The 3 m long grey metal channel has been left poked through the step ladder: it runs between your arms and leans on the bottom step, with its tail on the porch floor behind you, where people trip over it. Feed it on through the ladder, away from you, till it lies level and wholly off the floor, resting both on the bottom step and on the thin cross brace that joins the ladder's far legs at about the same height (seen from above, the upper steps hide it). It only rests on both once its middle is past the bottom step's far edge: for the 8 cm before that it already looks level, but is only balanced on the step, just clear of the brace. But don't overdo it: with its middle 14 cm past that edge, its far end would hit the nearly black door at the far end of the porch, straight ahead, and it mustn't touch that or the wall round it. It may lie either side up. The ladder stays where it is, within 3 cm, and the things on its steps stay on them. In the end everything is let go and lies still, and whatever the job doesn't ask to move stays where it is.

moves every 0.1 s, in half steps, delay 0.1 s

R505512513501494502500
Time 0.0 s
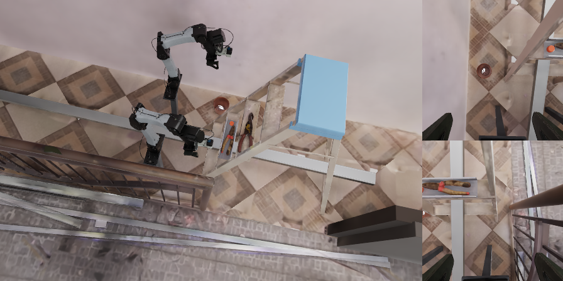C568 R516878388544589490475502403092 L545878528544589489479499402092

R508522527501488504500
R514544555501476508500
R516558577501466508500
R508578604500454511500
R499588620500448511500
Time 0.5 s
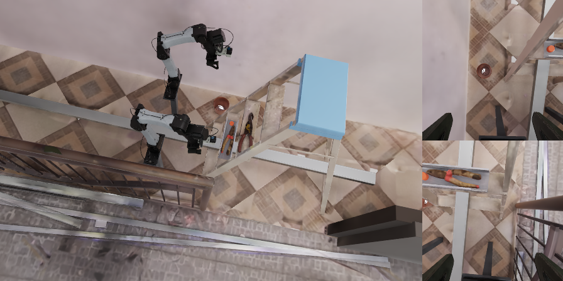C568 R520890399538592500492503400092 L545878528544589489479499402092

R486592629499442513500
R475594629499442513500
R458594624497440514500
R446594620496438512500
R433592614493438511500
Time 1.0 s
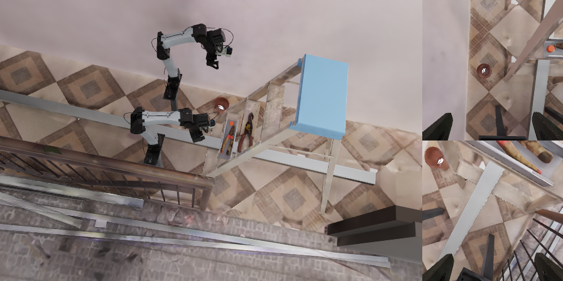C568 R514912428523596513534505406092 L545878528544589489479499402092

R425592609493436511500
R413590598491434510500
R403588591491432510500
R395586579489430510500
R390584570486430509500
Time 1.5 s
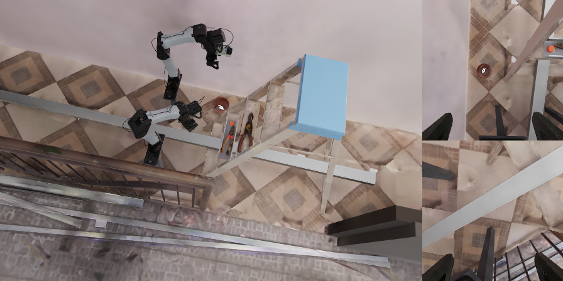C568 R496932450507598516574505433092 L545878528544589489479499402092

R387580559486430509500
R386576550486430507500
R390568543485428506500
R390562538484428504500
R390556538485428501500
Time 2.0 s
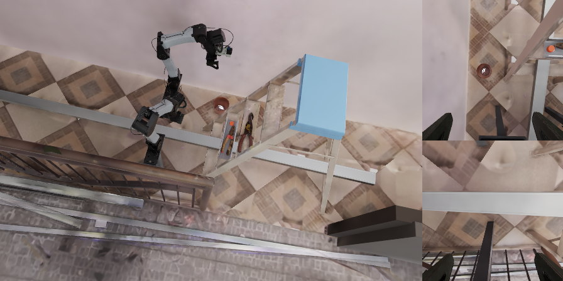C568 R471948463495600507598506479092 L545878528544589489479499402092

R391552540487428500500
R389548545489428500500
R385544553490428497500
R376538567497428497500
R366536575501428497500
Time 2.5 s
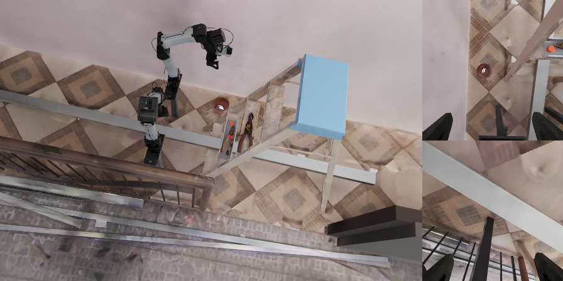C568 R446960472494600494595508531092 L545878528544589489479499402092

R355540564503434497500
R350544555504440499500
R346548546506446498500
R347552541506452500500
R346558538506456500500
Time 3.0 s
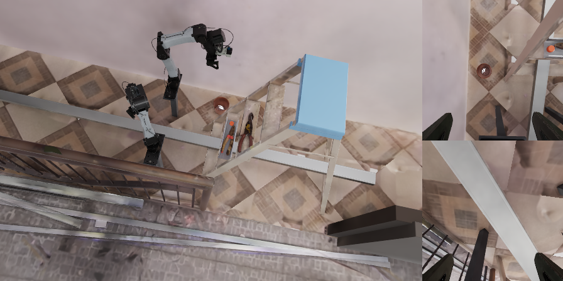C568 R414971481498600492572507569092 L545878528544589489479499402092

R347562535506460500500
R347568537509462501500
R350572538510464503500
R354580539508466504500
R356584536508466504500
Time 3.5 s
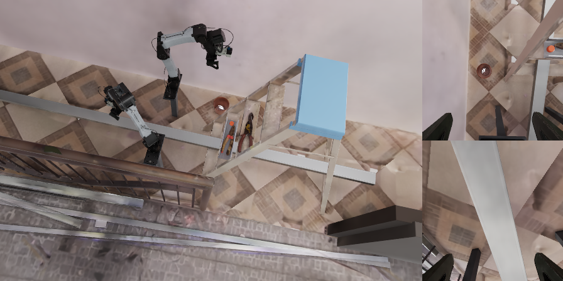C568 R382986489498600496551505586092 L545878528544589489479499402092

R372584530508468504500
R387580522508472504500
R413568517507476502500
R429558515507480502500
R448542510504484500500
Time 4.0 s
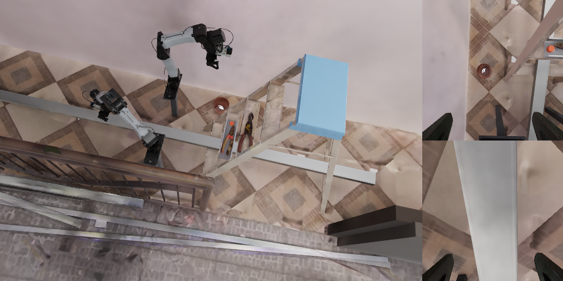C568 R360999494495600499535502594092 L545878528544589489479499402092

R460532508504488500500
R476520505503492501500
R485512501503494501500
R491506499
R492506496
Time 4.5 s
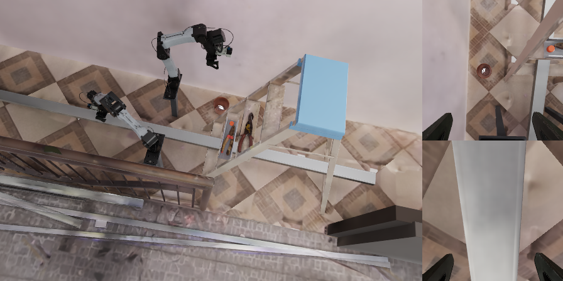C568 R356999495495600500532501595092 L545878528544589489479499402092

R492506496
R492506496
R493506498
R495504498
hold
hold
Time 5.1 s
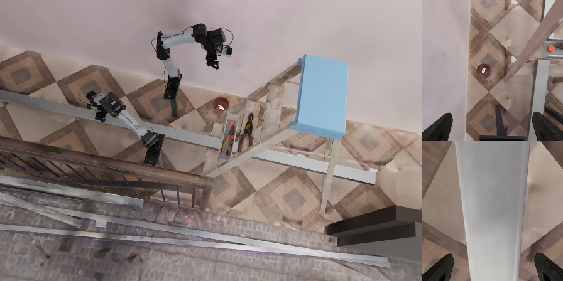C568 R355999495495600501530501595092 L545878528544589489479499402092

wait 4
R501510497
R499518496
R500524494
R498526494
R496522500
R493518505
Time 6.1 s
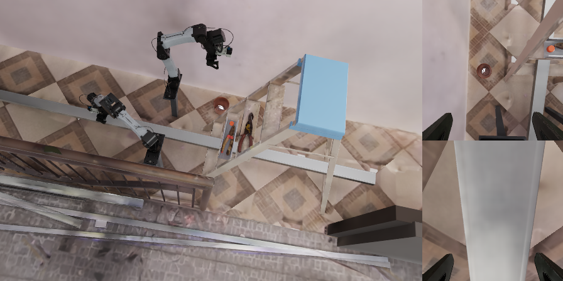C568 R356999493496600499530502595092 L545878528544589489479499402092

R493522505
R493528505
R497534503
R499536503
R497526503
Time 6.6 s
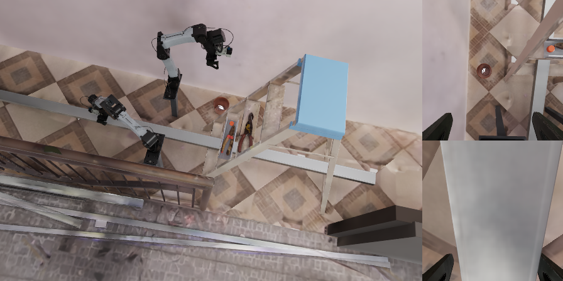C568 R356999493496600499530502595092 L545878528544589489479499402092

R495516504
R494506507
R492500507
R494498507
R496498506
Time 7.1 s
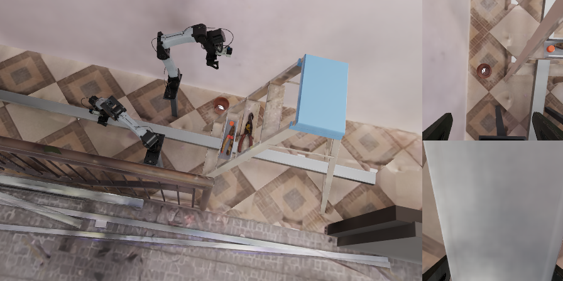C568 R356999493496600500530502595092 L545878528544589489479499402092

R495500504
R495500504
R497500503
hold
hold
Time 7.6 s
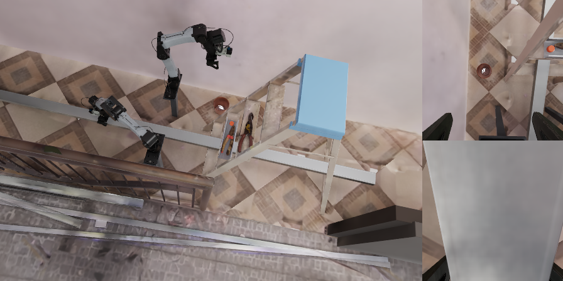C568 R355999494495600500530501596092 L545878528544589489479499402092

hold
hold
R500500500500500500474
R500500500500500500474
R501500497499500498488
R501500497497500499490
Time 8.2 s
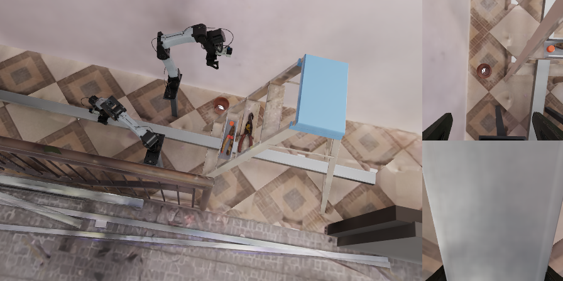C568 R355999494496600501530500595077 L545878528544589489479499402092

R499498498498500501490
R499498498498500501490
R511492494
R521484492497498499490
R545468483
R567452480497496497490
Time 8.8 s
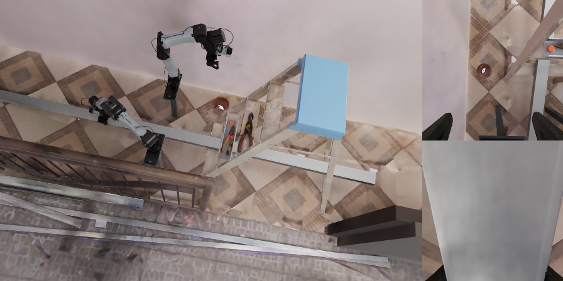C568 R356999493494600502529500596077 L545878528544589489479499402092

R594428472495494493490
R611408478497492492490
R630390488500492494490
R630372505506492498490
R624366518511492502490
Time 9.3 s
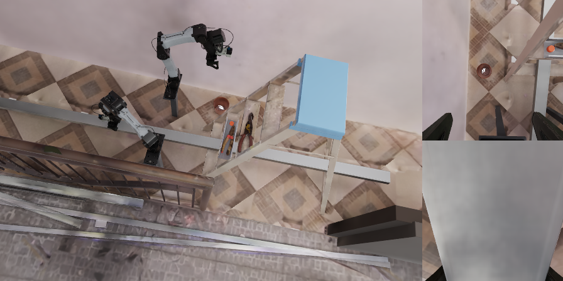C568 R381999479501600493526506596078 L545878528544589489479499402092

R619370522515490505490
R625388516514490503490
R644410503510488498490
R661436486504484494490
R675454472503482490490
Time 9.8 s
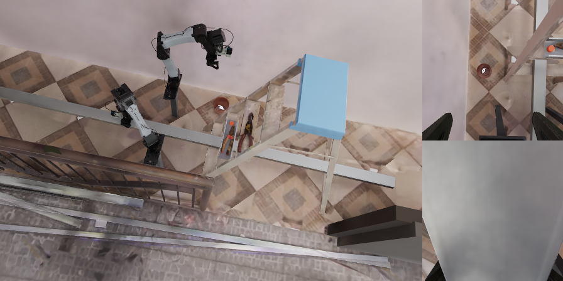C568 R405997479495600498526503597078 L545878528544589489479499402092

R679468464501480487490
R677470465501476487490
R671472471504476488490
R667472479509476488490
R666472482509476488490
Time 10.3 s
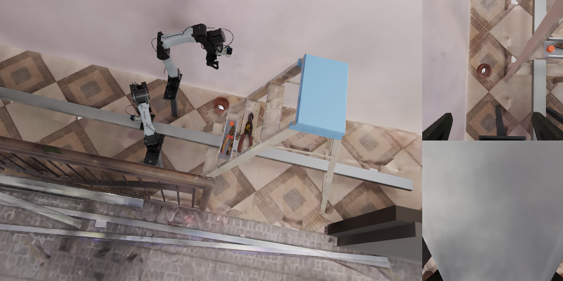C568 R439997470498600495524506597078 L545878528544589489479499402092

R665472480509474488490
R667472479508476486490
R667472479508478486490
R660472482507484485490
R651472481506488483490
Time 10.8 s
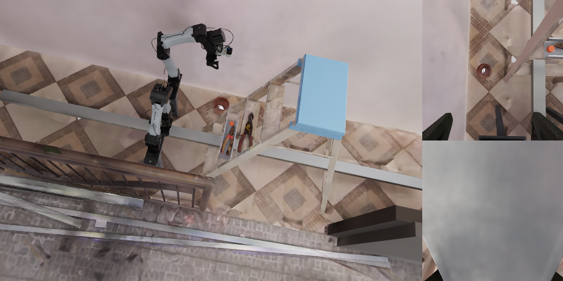C568 R469996463497600496523505597078 L545878528544589489479499402092

R630474488505492483490
R618474495505496483490
R597476498504500482490
R580478498504504482490
R559478499502504482490
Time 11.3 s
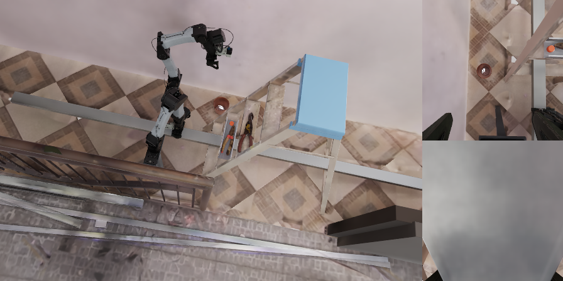C568 R486996460498600498523503597078 L545878528544589489479499402092

R548480502501504485490
R540480504501504485490
R539480507501504485490
R539480507503504484490
R539480507503504484490
R536480504501504487490
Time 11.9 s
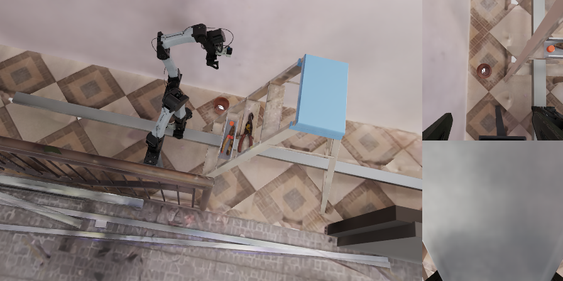C568 R487996459499600497523503597078 L545878528544589489479499402092

R532480505501504487490
R528482507501504487490
R522486507501504491490
R511492502
R504498500
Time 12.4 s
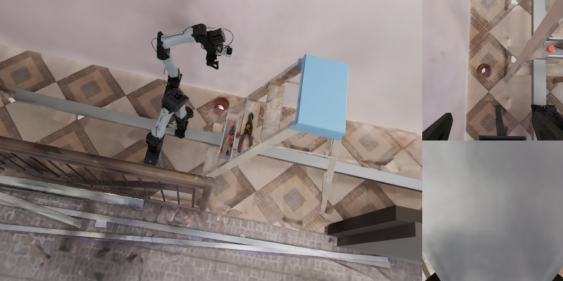C568 R491994460505600498524501597078 L545878528544589489479499402092

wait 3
R497510499
R497520499
R497528497
R494536496
R491534493497502503516
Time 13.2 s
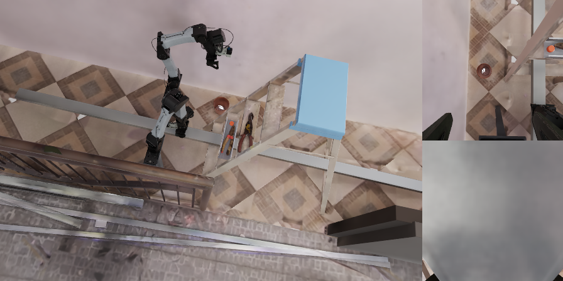C568 R493994461507600499525499597077 L545878528544589489479499402092

R486528490496500506516
R477526489497498510510
R460528485497492516500
R454530485499490520500
R450530484498490522500
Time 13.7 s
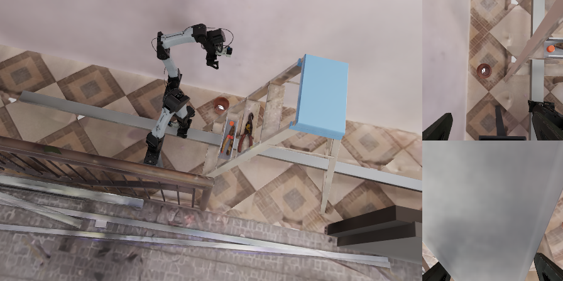C568 R498994462514599498530497596091 L545878528544589489479499402092

R451516482497490520500
R456496484498490518500
R465460492501492515500
R475428501503494509500
R476402498505494507500
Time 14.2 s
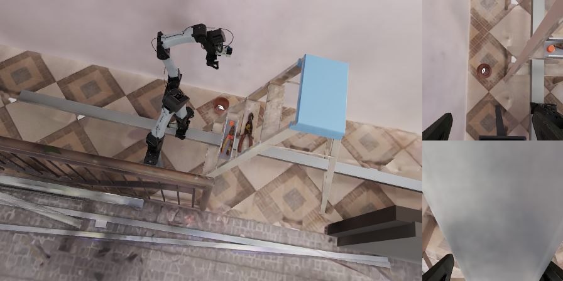C568 R493990459508600496528502596092 L545878528544589489479499402092

R475394494504494505500
R473414497508496504500
R477436500507496502500
R475470496504496505500
R478490498503496508500
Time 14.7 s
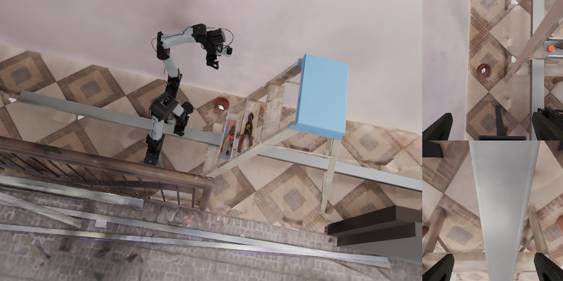C568 R492973457509600497528501596092 L545878528544589489479499402092

R479500501503496508500
R479500501503496508500
R479500501503496508500
R479500501503496508500
R484500504502496506500
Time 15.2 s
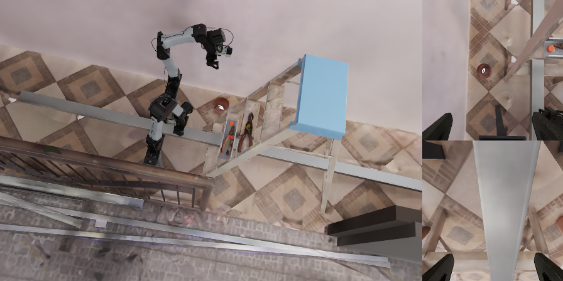C568 R490973457507600497528501596092 L545878528544589489479499402092

R489500504
R492500503
R496500501
hold
hold
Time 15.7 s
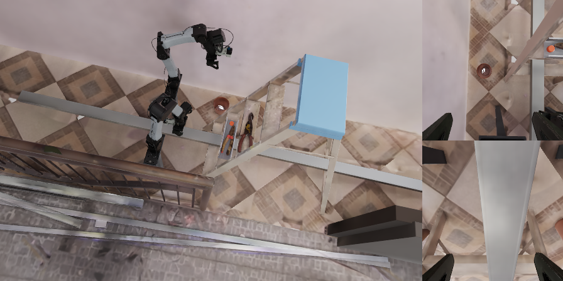C568 R489973457506600498527500596092 L545878528544589489479499402092

hold
hold
hold
hold
hold
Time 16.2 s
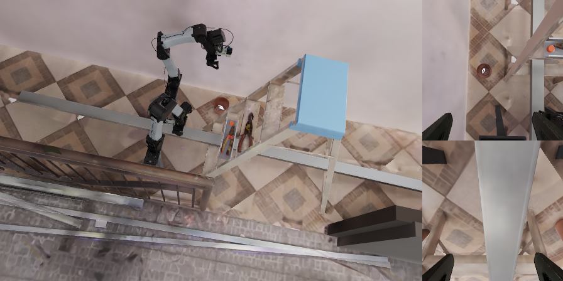C568 R489973457506600498526500596092 L545878528544589489479499402092

hold
hold
hold
hold
hold
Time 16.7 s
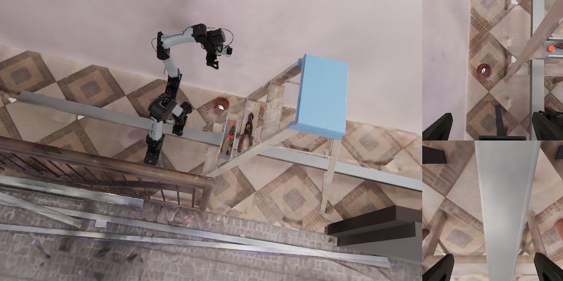C568 R489973457506600498526500596092 L545878528544589489479499402092

hold
hold
hold
hold
hold
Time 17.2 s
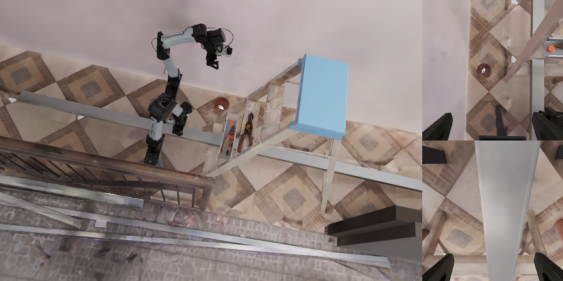C568 R489973457506600498526500596092 L545878528544589489479499402092

done
